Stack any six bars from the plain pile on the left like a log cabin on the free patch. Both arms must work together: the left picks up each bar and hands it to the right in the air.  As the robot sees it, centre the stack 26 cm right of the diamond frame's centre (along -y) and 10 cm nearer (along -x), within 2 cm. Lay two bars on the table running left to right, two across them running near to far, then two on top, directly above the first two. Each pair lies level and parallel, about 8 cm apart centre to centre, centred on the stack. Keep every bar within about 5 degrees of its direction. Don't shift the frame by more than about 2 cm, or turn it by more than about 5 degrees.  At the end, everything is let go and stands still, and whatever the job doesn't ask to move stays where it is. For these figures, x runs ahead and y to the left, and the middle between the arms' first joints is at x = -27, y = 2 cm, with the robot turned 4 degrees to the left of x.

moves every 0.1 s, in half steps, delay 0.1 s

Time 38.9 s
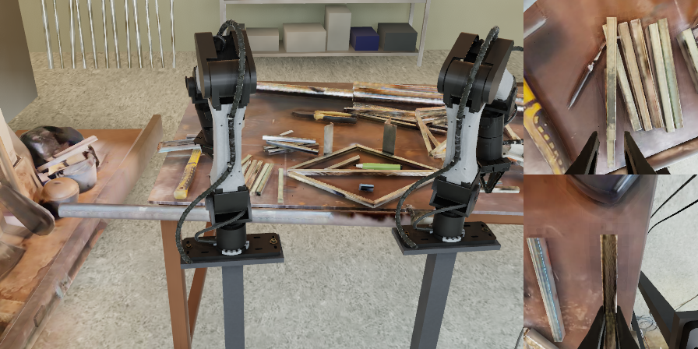C530 R633671530516599498501498400011 L477667553516594529589499454028

R495542497500500500490 L499536509504500501500
R489542488496500502490 L501532503500500500500
R490530489 L501520506
R494520494 L500508507
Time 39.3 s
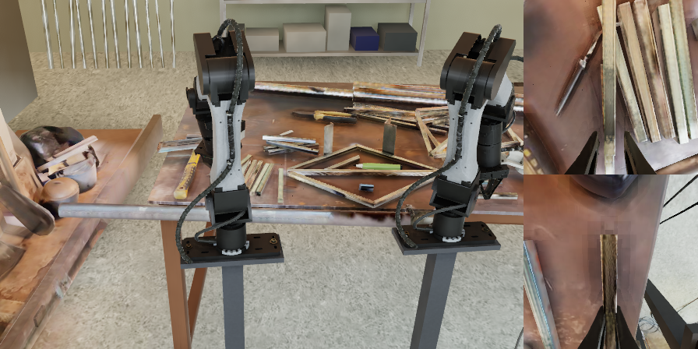C530 R634676531516599499501498400011 L477674553517595528589498454028

R497512498 L498500511
R495510497 L496498509
R493510496 L497500508
R494510494 L497500508
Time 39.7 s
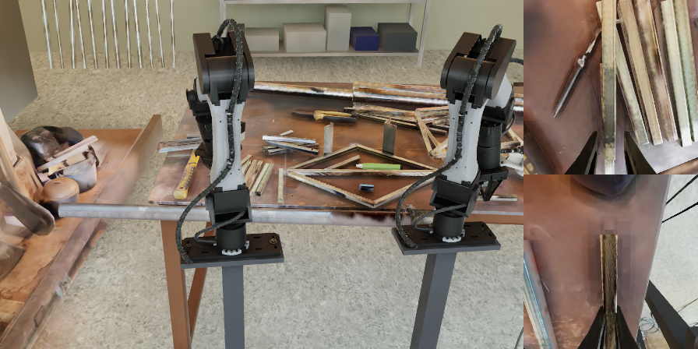C530 R634677531516599499501498400011 L477675553517595527589498454028

R496508495 L498500506
R498504499
R500502500
hold
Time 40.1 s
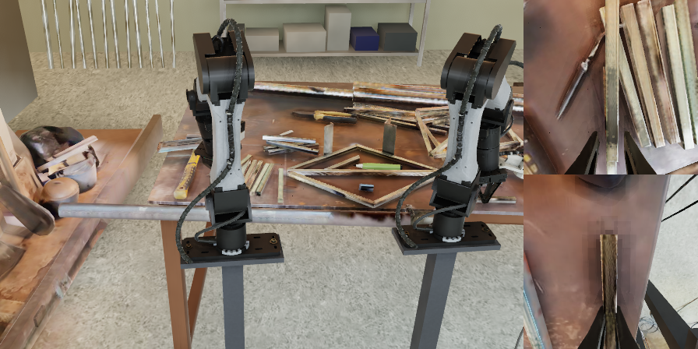C530 R633678530516599498501498400011 L477674554516594529589499454028

hold
hold
R500500500500500500536 L500500500500500500473
R500500500500500500536 L500500500500500500473
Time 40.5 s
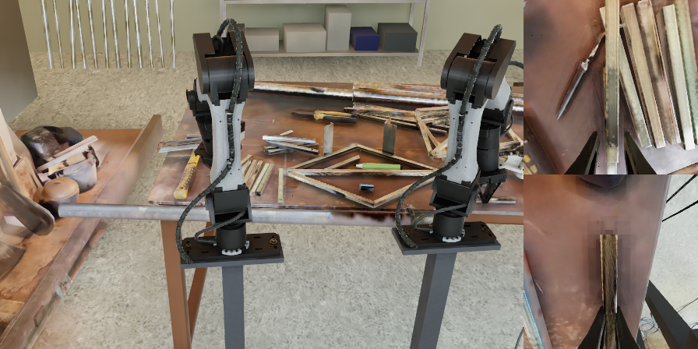C530 R633678530516599498501498400016 L477675554516594529589499454019

R500500500500500500525 L500500500500500500490
L501500498500500500490
L500500500500500500490
hold
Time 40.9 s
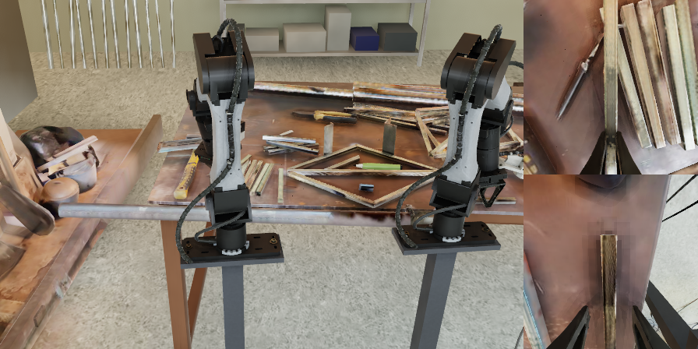C530 R633678530516599498501498400046 L477675554516594529589499454011

R497488498 L499484494
R496474495498500503500 L499470490498500499490
R480442494497498508500 L513432473491498492490
R466414494498496511500 L524394463487498487490
R425394509515482521500 L576370468479496470490
R384392517529470533500 L628368469471496453490
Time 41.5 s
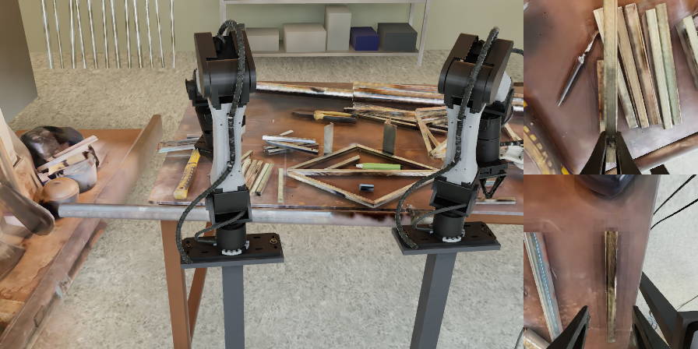C530 R631670531516599500503500400046 L478666551518595525589495454011

R358402524540462538500 L673398472463502443490
R353408536547458538500 L689420477461504439490
R355414547553456537500 L693442489463504440490
R360412562558456533500 L693446501468504439490
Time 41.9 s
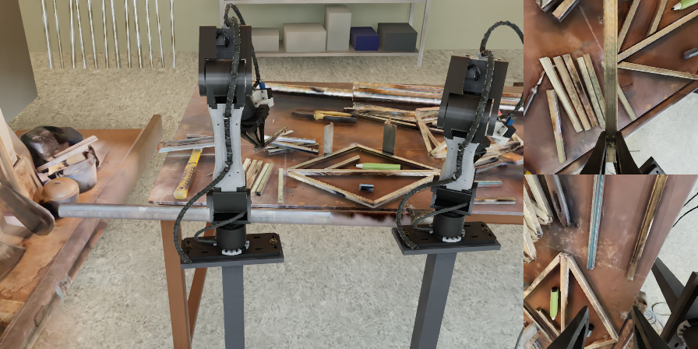C530 R613655536502597524523522405046 L503652550540591512582470451011

R358410568560456532500 L692448506470504440490
R357406574566456531500 L688448508470506443490
R358404579569456530500 L669450505477504454490
R358402582571458530500 L649454499484504466490
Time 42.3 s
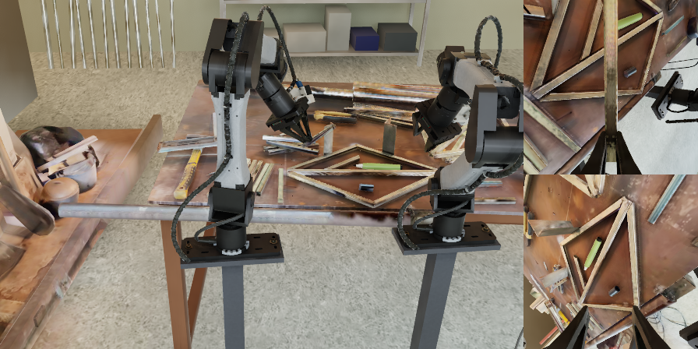C530 R593645542484588545540547422046 L528649550559581495570446453011

R356418578564462530500 L602452490491500480490
R353428576560466529500 L567452489498500489490
R375464571542478523500 L534460496501500491490
R399494571526490515500 L518466502504500491490
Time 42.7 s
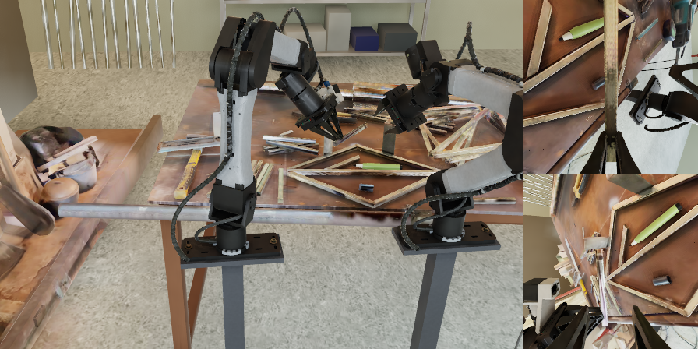C530 R567636551458568560551572453046 L547646546565575487563437455011

R433516552512496508500 L511468505505500492490
R455522533505496503500 L511468505505502492490
R475502520507496504500 L511468505505502492490
R485482516512496508500 L510468507505502492490
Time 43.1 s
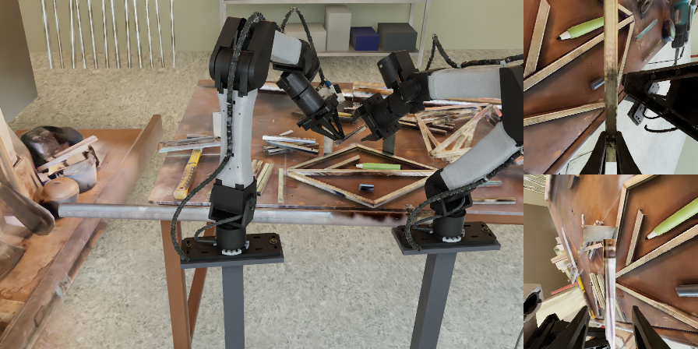C530 R557645556455570556553571454046 L547646546565574487563436456011

R489476514512498508500 L509472504505502492490
R490478512510498507500 L506480499502500494490
R491480511508498505500 L502488497
R492482509508498505500 L501490498
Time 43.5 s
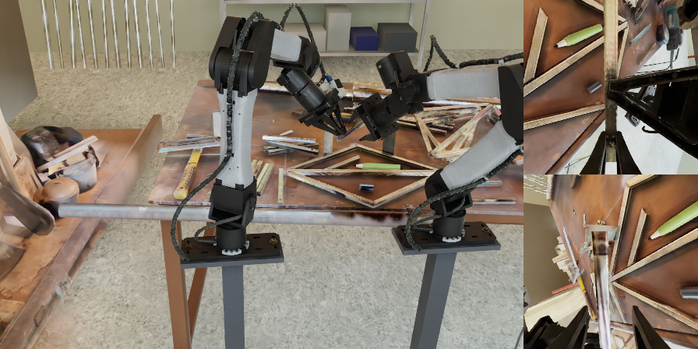C530 R556644557455568557553572455046 L549643547568573488561435454011

R492484509508498505500 L500494500
R494488506505498503500
R496492502
R498496499
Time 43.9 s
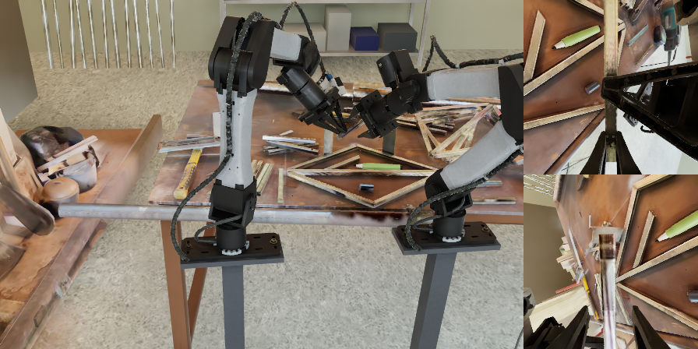C530 R555642558454566559552574458046 L549642547568572488561435454011

R498496499
hold
R500498500503498499488
R500498500503498499488
R500498500501498498460
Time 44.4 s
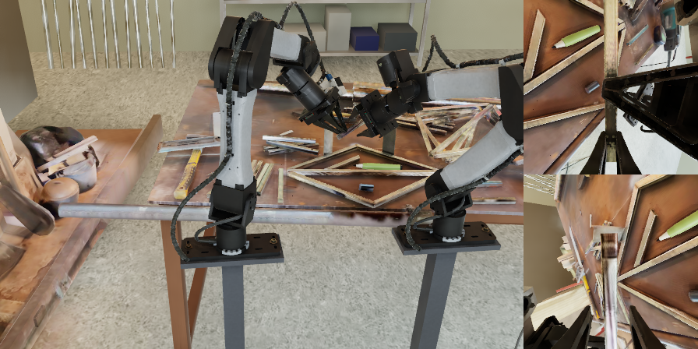C530 R555642558453565559551575458038 L549642547568572488561435455011

R500502500501498498466
R500502500500500500488
R499500502500500500490
R499500502500500500490
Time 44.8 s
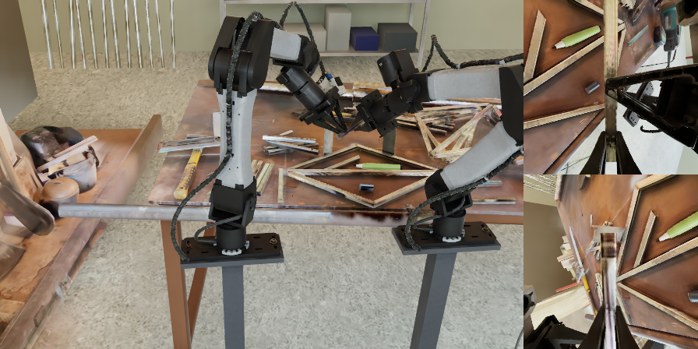C530 R555642558453565559552575459011 L549642547568572488561435455011

R499500502500500500490
L500502500502502501526
L500502500502502501526
L500502500502500501520
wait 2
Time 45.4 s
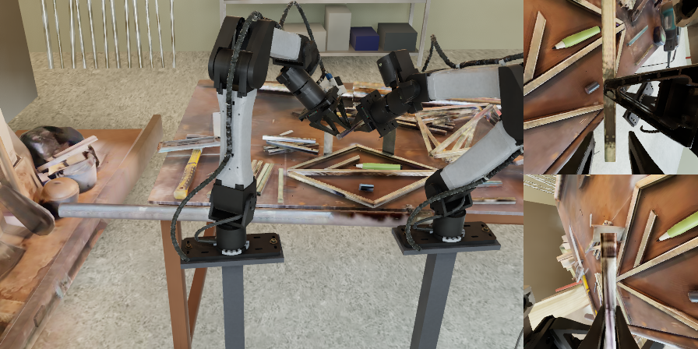C530 R555642558453566559552575459011 L549641547568572488561435454036

hold
L491494503
L482484510
R509510487498490496490 L446482513505490515500
R517520470494480494490 L412486514509480527500
R549534453491468485490 L378518504517456547500
R577550436488460475490 L365544495525440561500
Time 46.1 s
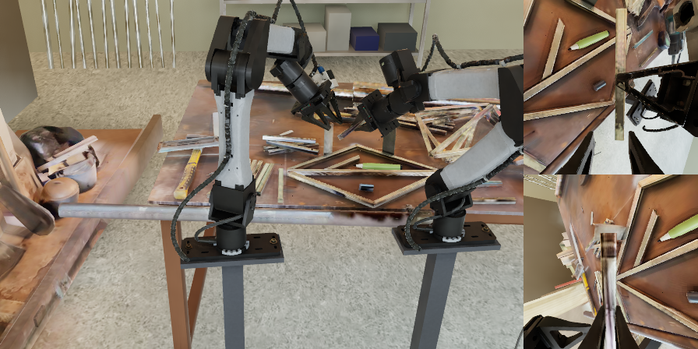C530 R556642557451565557554575462011 L542638549565576496567440456036

R610554426485450461490 L365576477523430567493
R627556418481440452490 L373586479525426569493
R641548422478436445490 L391596484526428562494
R645532432480434442490 L401598488528430559500
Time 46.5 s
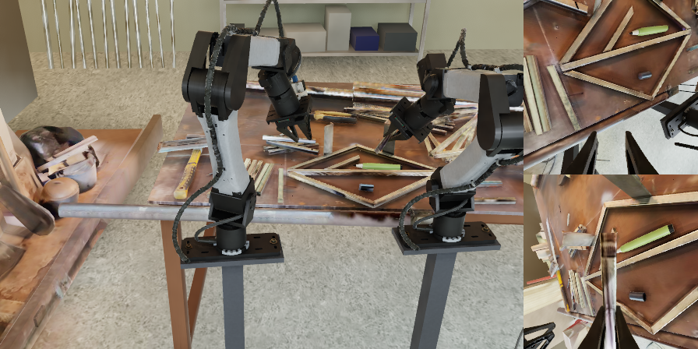C530 R579648553459577549572561466011 L523646542537591521591469473029

R644532436478434443490 L421598496525440550500
R646530437476434441490 L440596501522452540500
R656532444477438440490 L461580508514470526500
R662528453478440438490 L477568509506484516500
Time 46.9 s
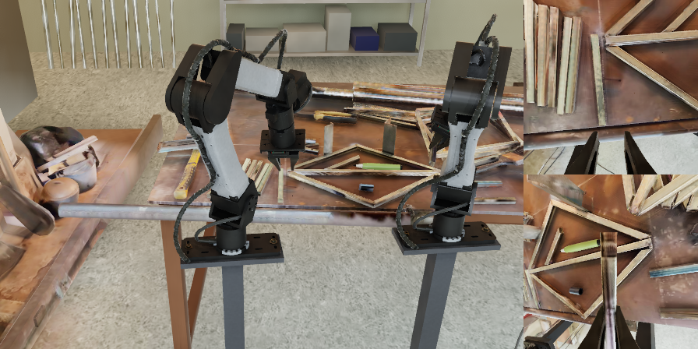C530 R606653548475591533592533478011 L513662536510594533599493491028

R661532457477446440490 L485544509502490511500
R658536459477450444490 L486530500499494509500
R630544465481462459490 L485518497499496509500
R607548472487474472490 L485518497497496508500
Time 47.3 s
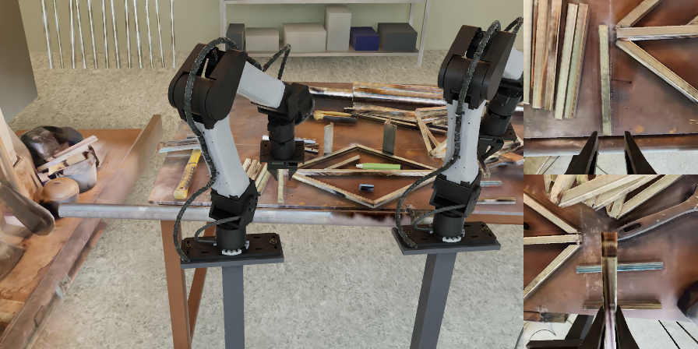C530 R632659544497598522600504496011 L512667536506594534600496494028

R554546476489486491490 L485516497497496508500
R514544475490496505490 L485516497497496508500
R486532477491500511490 L485516497497496508500
R478524479491500511490 L485516497497496508500
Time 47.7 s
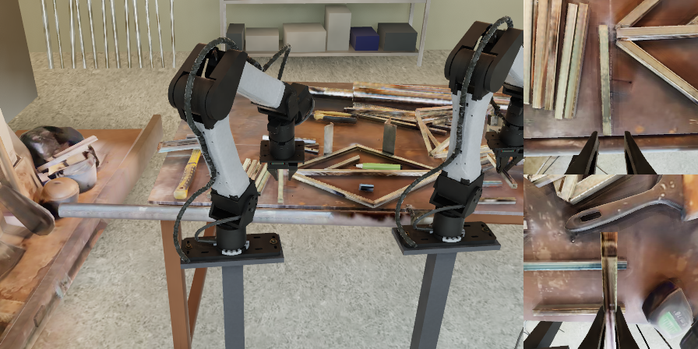C530 R644665542504598519600495502011 L512667536506594534600496494028

R479516481491502511490 L486516496497496508500
R479512481493502510490 L489512498498496506500
R480512480491502511490 L493506500
R477512480491502511490
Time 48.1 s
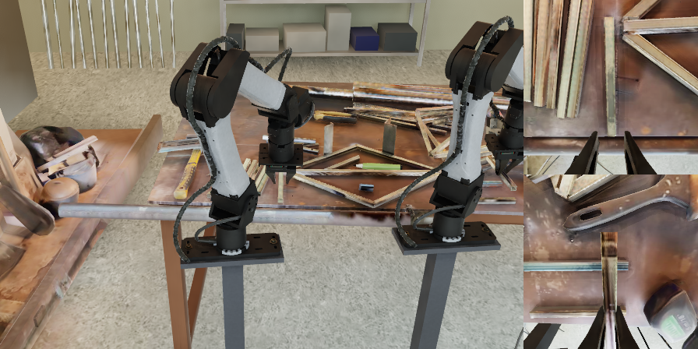C530 R644666542504598519600495502011 L511669536502595532600499495028

R479510481491502511490
R482510484493502510490
R487506487496500507490
R493504493
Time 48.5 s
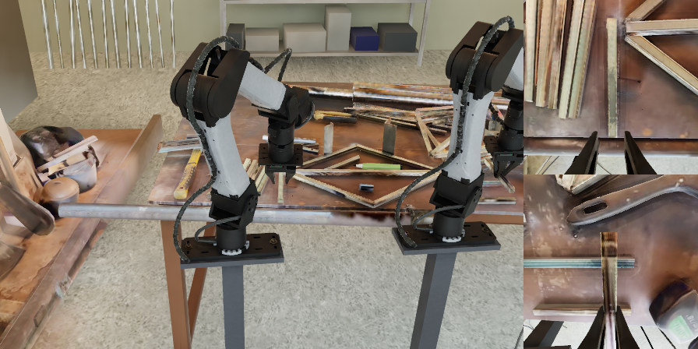C530 R643667540502599517600498502012 L510669536502594533600500496028

R497500498
hold
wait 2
R506506509504500498490 L511508509504500498500
R513514516506500494490 L519518519509498494500
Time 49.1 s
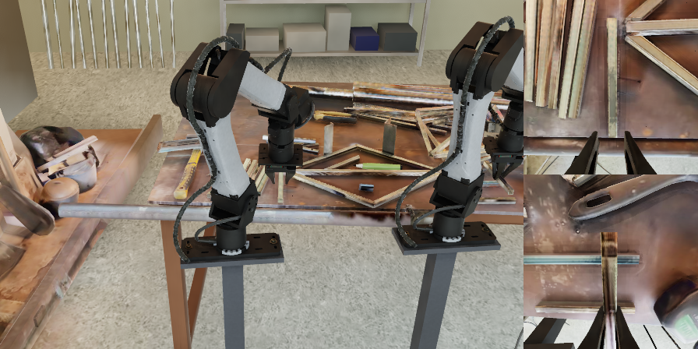C530 R641668539500599515600500502012 L510669536502594533600500496028

R513526516506500494490 L517532518508498495500
R512534515505500496490 L515538514508500495500
R510532511 L511536509504500498500
R506528509504500498490 L506532506
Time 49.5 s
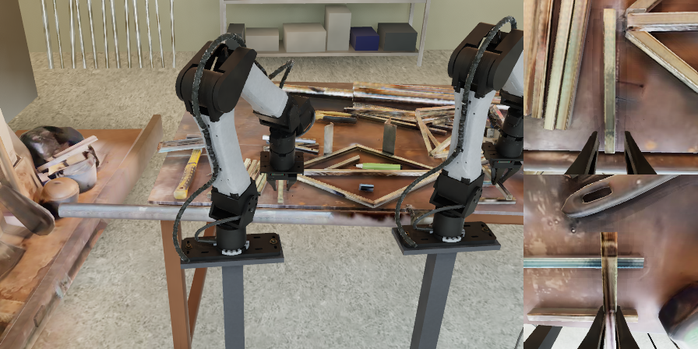C530 R641672539500599515600500502012 L511675537502594534600499497028

R505516508504500498490 L503520502500500500500
R501508506503500499490 L499510497499502502500
R503502507
R503502507
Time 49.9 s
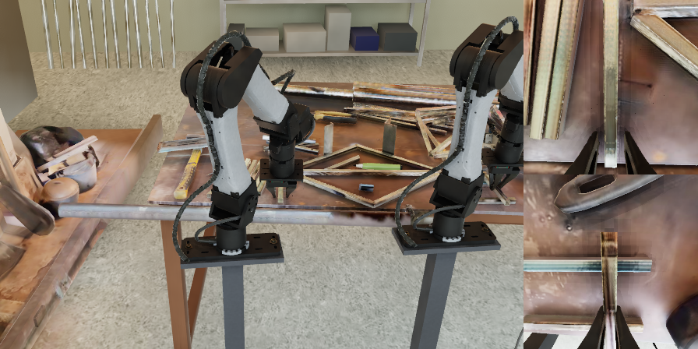C530 R641675538499599514600501502012 L511679536501594533600500498028

R505500508503500499536 L502500501500502500473
R506500506501500498536 L502500501500502500473
R506500506501500498525 L503500499500502500490
R506500506 L503500499500502500490
